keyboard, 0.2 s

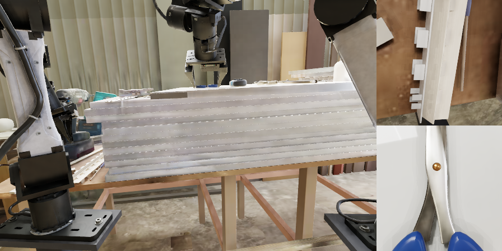R 54 -3 607, 6 80 59, 99 0 -11, 66. L -351 132 549, 25 96 12, 96 -26 9, 13. Camera 253, -1 20 98, 100 5 0

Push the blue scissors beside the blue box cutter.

R> z16
